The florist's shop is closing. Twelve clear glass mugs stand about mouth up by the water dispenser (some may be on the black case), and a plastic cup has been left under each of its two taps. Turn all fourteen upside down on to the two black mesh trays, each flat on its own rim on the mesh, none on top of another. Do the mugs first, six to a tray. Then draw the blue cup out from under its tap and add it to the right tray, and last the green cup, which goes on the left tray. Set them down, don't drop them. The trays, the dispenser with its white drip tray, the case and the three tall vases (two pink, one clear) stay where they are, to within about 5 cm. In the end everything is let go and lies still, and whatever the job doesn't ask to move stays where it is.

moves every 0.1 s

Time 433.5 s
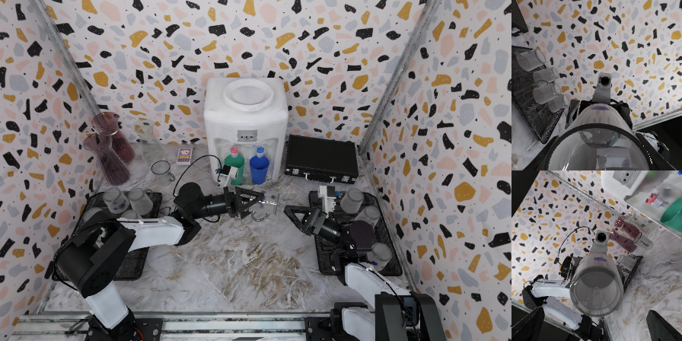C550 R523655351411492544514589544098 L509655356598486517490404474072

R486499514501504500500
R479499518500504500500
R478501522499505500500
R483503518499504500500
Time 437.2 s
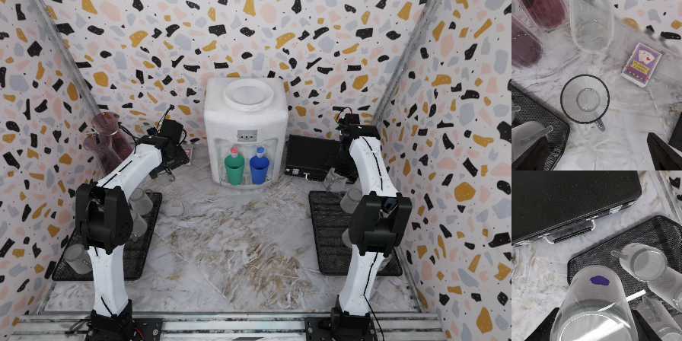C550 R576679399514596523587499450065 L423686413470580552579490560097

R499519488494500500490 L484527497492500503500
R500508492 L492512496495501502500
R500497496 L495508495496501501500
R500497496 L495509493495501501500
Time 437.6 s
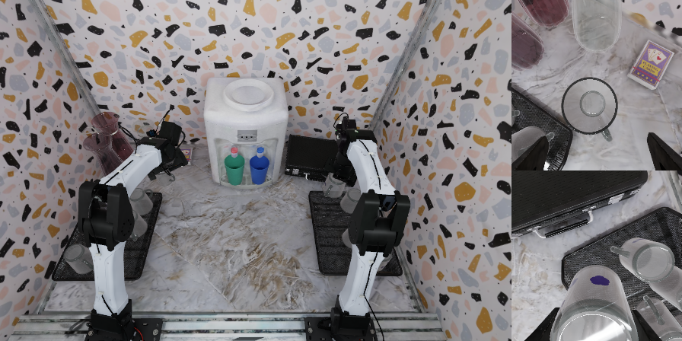C550 R576684398514597519587497451065 L420690414469581550579493561097

R500497494 L495509493495501501500
R500497493 L495510493495501501500
R500498493 L495509493495501501500
R501498493 L496509493495500501500
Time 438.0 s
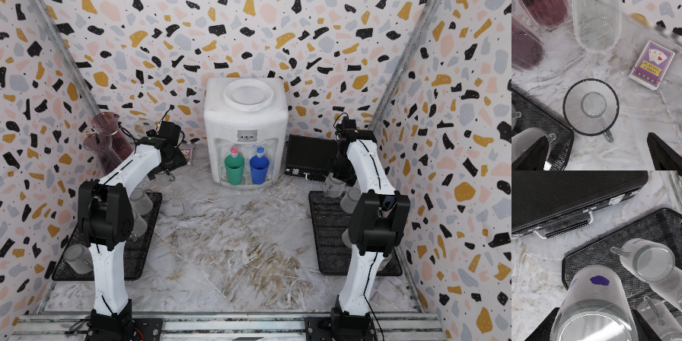C550 R576684398514597519587497451065 L419690414468581550579494561097

R501498493 L497509493495500501500
R500496494 L499508494496500500500
R501495496 L500507496
R501495498 L500505497
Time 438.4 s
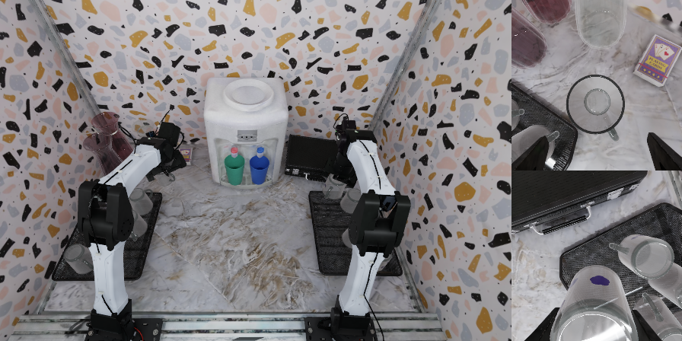C550 R576685396514598517587496451065 L419691413468582547579496561097

R501497499 L500504498
L500503499
hold
hold
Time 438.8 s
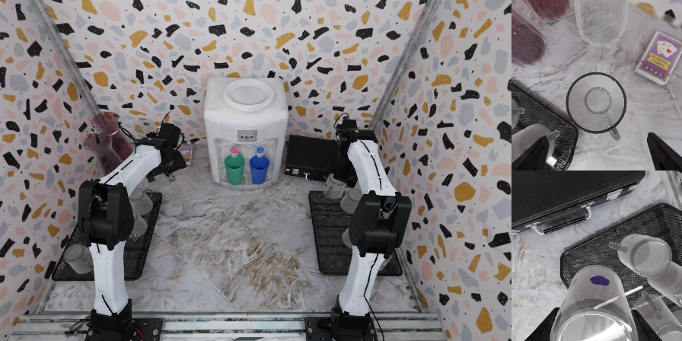C550 R576683396514598517587497451065 L419692413468583546579497561097

hold
hold
R501511504501501500490 L496506507
R501521507502501500490 L493513513501501500500
R501535508503500500490 L489522520
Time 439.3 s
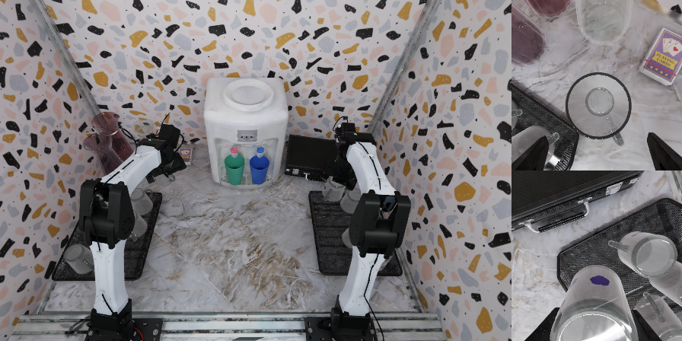C550 R576688395513598515587496450065 L417696413468584544579498561097

R501541512505500500490 L487524526503501500500
R501539513506500500490 L489520526504501500500
R501534515507500500490 L492514525505501500500
R501525515507500500490 L496503522506501500500
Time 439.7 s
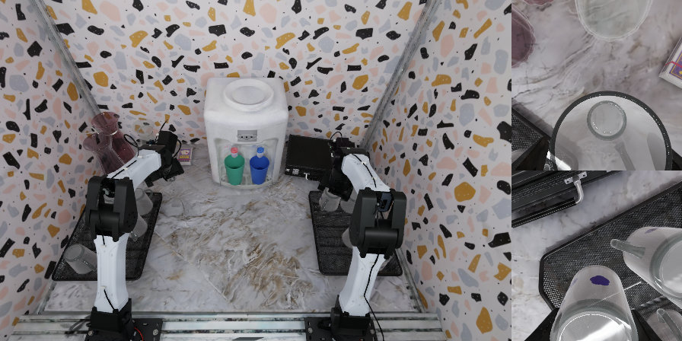C550 R576702394513598515586496450065 L413707417467585541579500562097

R501522513505500500490 L499495521507501500500
R501516511504500500490 L500490518507501500500
R501515509 L500489516506501500500
R501513506 L500490513505501500500
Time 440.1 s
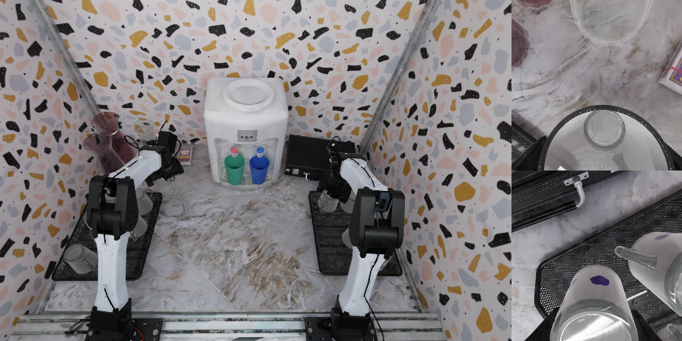C550 R576706395514597518586497450065 L412708419467584543579500561097

R501512505500500500490 L500490512505501499500
R501509505500500500518 L501490511505501499460
R501508505500500500518 L501490511505501500460
R501508505500500500515 L501490510504501500473
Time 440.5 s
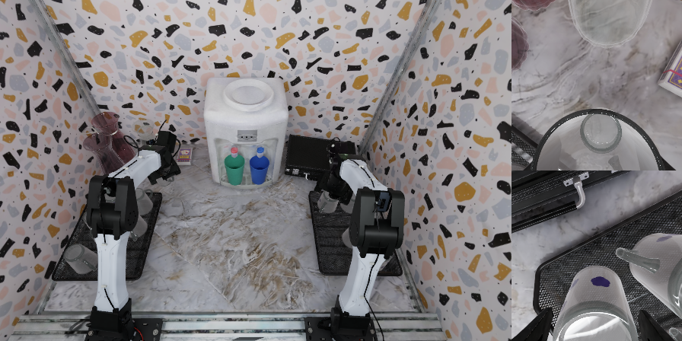C550 R576706396514597519586497450082 L412708419468584543579499561072

R500508503 L501491509504500500481
R500508502 L501491508504500500481
R500508502 L501491507504500500481
R500496500 L500473505505500500490
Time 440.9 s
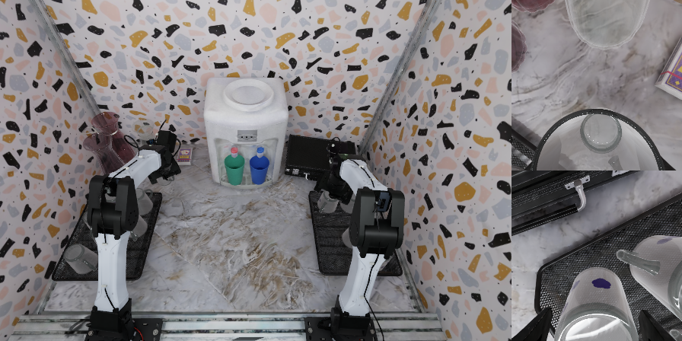C550 R576706396514597519586498450082 L412708420468584544580498561072

R500483498 L500455504506500500490
R493456497504501507516 L506428500509500497490
R486433495510503513516 L511406495512501494490
R473424495523504527509 L531392492523505483490
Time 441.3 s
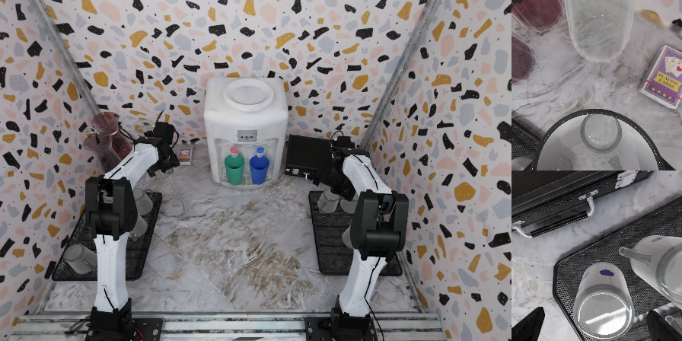C550 R573695397508596525586506449098 L414695422471582549580492559072

R463421499534504539500 L549383492534508473490
R458434492537501547500 L561393480537510467490
R454446490536497550500 L570407472536512464490
R448451484534490550500 L574424464533514464490
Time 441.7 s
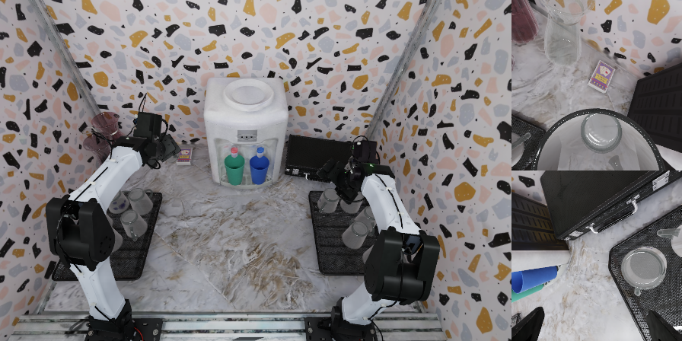C550 R564676391475580555570554454098 L428667413497568573578456545072

R445446479534484550500 L574432460530515463490
R443443468533478548500 L576435456530516462490
R443441458533473546500 L578433454530518460490
R444447449530467541500 L581439453530520458490
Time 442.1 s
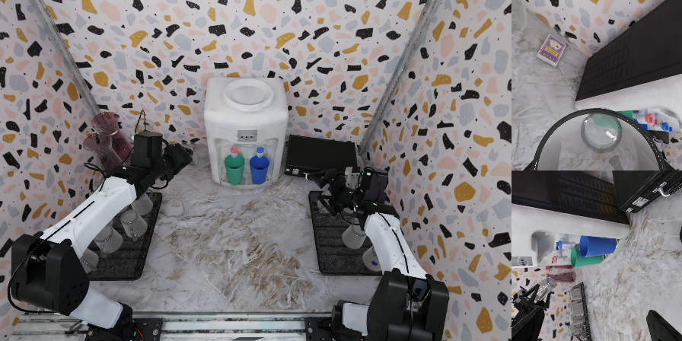C550 R548666379438543565540589479098 L448658396526550583564427524072

R446452443527464536500 L583446453529522456490
R451458444524463527500 L580457451527525456490
R455463445523464521500 L576463448525528456490
R455468450522465514500 L566465442524530457490
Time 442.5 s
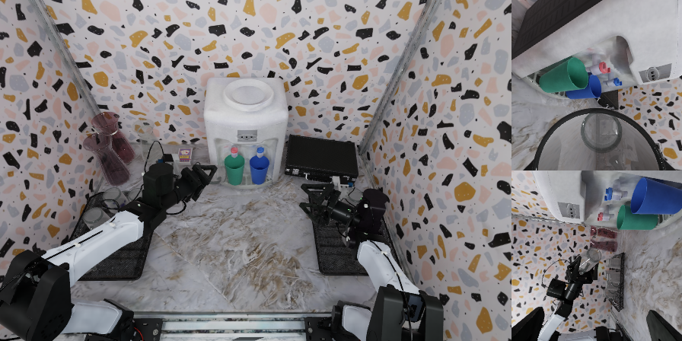C550 R535658364413510549513599503098 L471661381557525578538407502072

R454474452521465510500 L557461436525531457490
R448484469518474505500 L550459436523526461490
R443492485515484503500 L547462438520521466490
R449495491511490501500 L539465447515515476490
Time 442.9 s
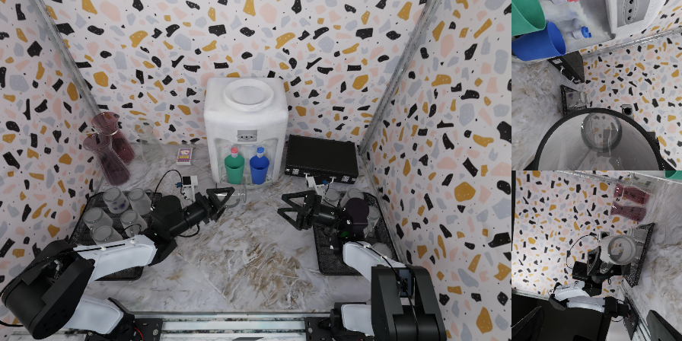C550 R517655354403499522503599516098 L488664363577501563510401488072

R463499498507495500500 L528465460511509484490
R483496504506500500500 L511463478510503488490
R493495506506501500500 L500468490508499490490
R498497506504501500500 L495471494508499491490
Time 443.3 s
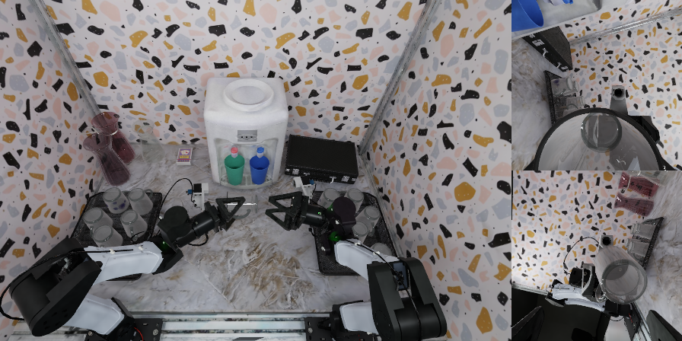C550 R511656353402498520502598518098 L494662357581495559505401485072

R499498504504501500500 L495471494507500491490
R499497503504500500500 L496471493507501491490
R499496502505500500500 L496472492507501491490
R499496501504500500500 L497473492507501492490
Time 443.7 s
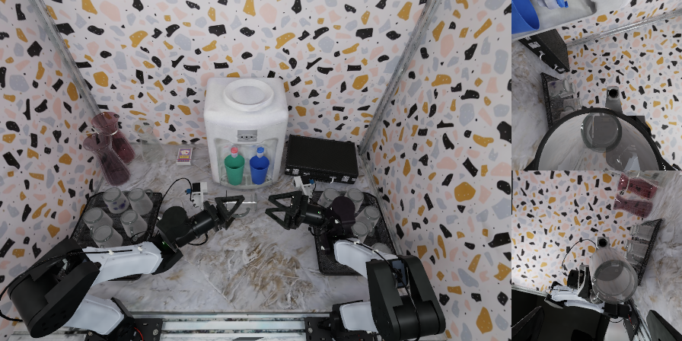C550 R511656354402498521502598519098 L494659357580492559503402483072

R499496500504500500500 L497479493506501493490
R499498500 L498487496504500496490
L499496498
hold
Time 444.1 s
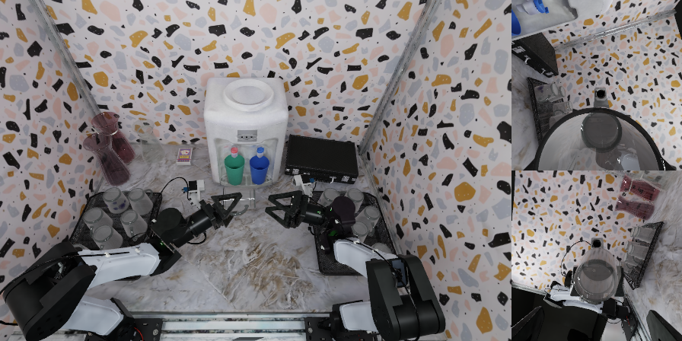C550 R510655354402497521502598522098 L493655356580485558497402478072

L500502500
L500502500
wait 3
L501502500
L501502500
L501502500
L501502501
L501502501
R489499506499502500500 L501502501
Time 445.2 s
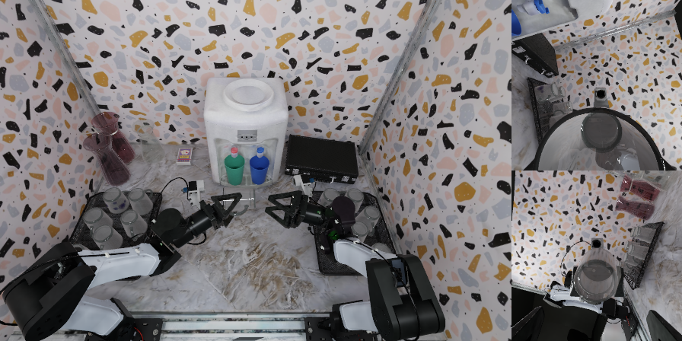C550 R510655354402497521502598522098 L493655356580485559498402478072

R479499512499504500500 L500502501
R468499515499504500500
R466501517499505499500
R473502513498503499500
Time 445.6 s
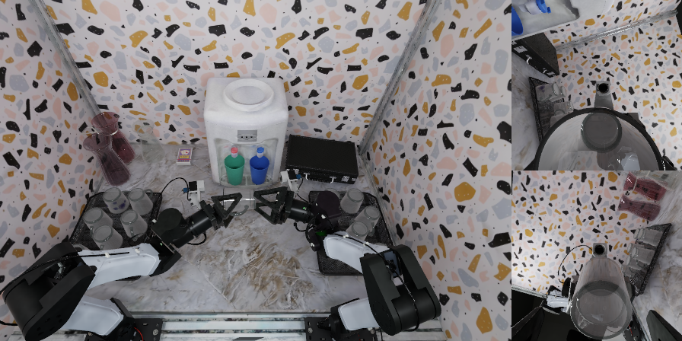C550 R499653356402496520501597523098 L493655356580485559498402479072

R480502509498502499500
R490503505498501499484
R494504502498500499484
R498504501499500499460
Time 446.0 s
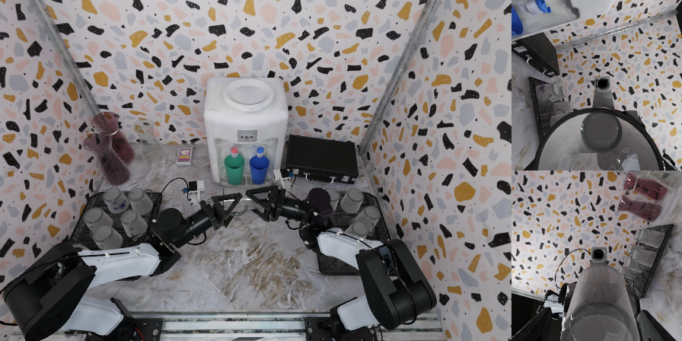C550 R495653358402497520501598522076 L493655356580485559498402479072

R499503501499500499461
R500502501499500499476
R500500500500500499486 L501502500
R500500500500500499486 L501502500
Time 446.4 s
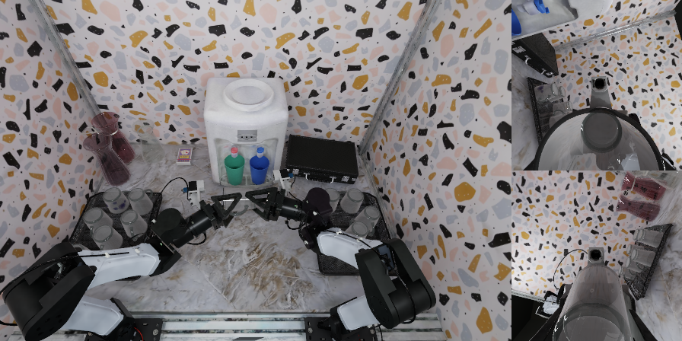C550 R495654358402497521502598521059 L493655356580485559497402478072

R500500500500500499486
L500502500500500500527
L500502500500500500527
R509500495501498500490 L500502500500500501521
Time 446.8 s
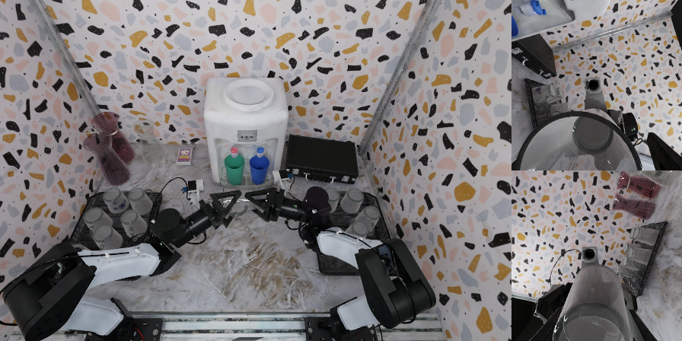C550 R495656358402500521504598519059 L492653356579483559496403477097

R517495490503497501490 L500505500
R537496488503501498490 L500506500
R555496487504507494490 L500505500
R560495494505515488490 L493506494499501501485
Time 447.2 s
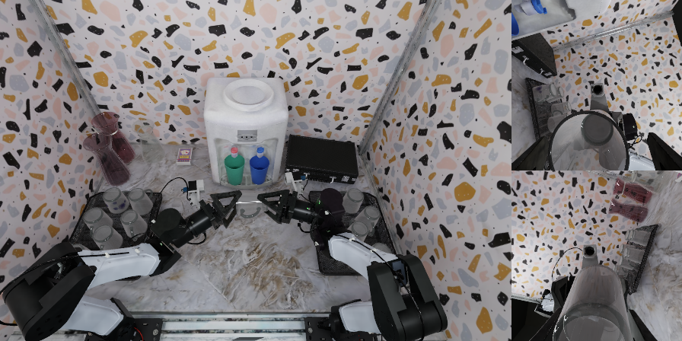C550 R507655357404503527509597521059 L493654356579484558496403478094

R556497500506521483490 L486507488499501501485
R550501502504521477490 L476516485501498507492
R549502506502521473490 L470525486502494512500
R553500509501520468490 L480540511507480529500
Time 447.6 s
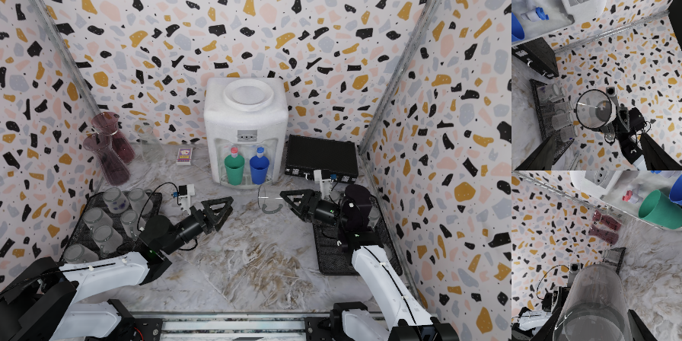C550 R523651359415519549534591524059 L486654351578484560501404473083

R557500507500519464490 L492555535511468543500
R561505505497515458490 L510563552512464550500
R565509504495512454490 L520563558512465551500
R568516506490507450490 L520560559513466550500
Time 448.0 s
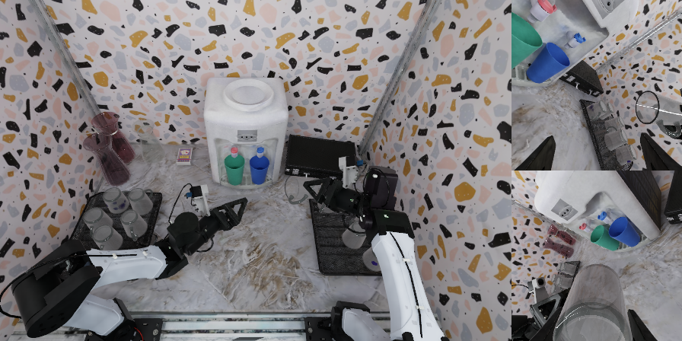C550 R543648365441549564572568514059 L494669364561505579548418469083

R570523505485503447490 L518556556514468549500
R566529504480496447490 L513554552514468550500
R563531503477492448490 L510553548513468550500
R556536501473485453490 L504550545513468552500
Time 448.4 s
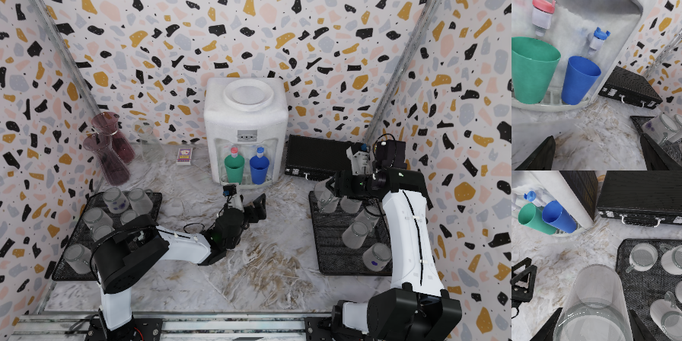C550 R563656371476582552597524508059 L505685380532513594585452477083

R551539500469481457490 L499548542512467553500
R539547503473482468490 L500544549510475545500
R526554505478483478490 L504539556507484536500
R509548500487490491490 L502528549503492521500
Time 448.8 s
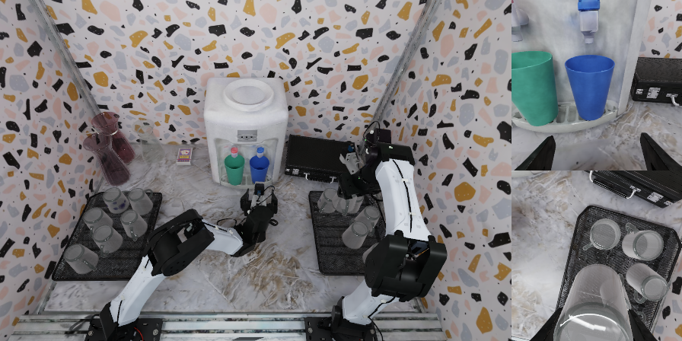C550 R576671373498597526597495523059 L512697396508509599599490493083

R499539498493496500490 L496518543500496510500
R496523498498500503490 L492513525499498505500
R496510502501501503490 L497515511497500504500
R496502505502501503490 L500522502496501505500
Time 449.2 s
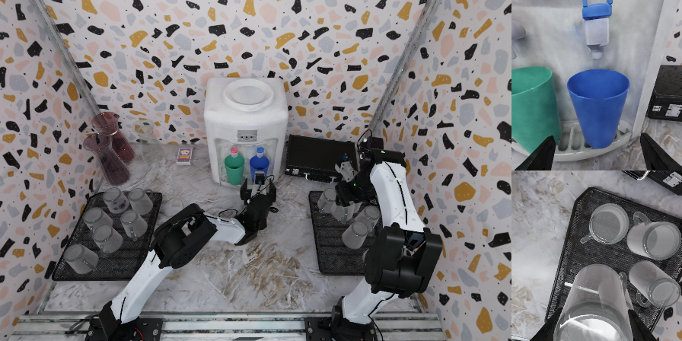C550 R576679372499598521596495526059 L509695405503506600600492497083

R496502503502501503490 L501524500496501505500
R496502501501501503490 L501524499496501505500
R495502500500501503490 L501524499496501505500
R495502500500501503490 L501520499496501505500
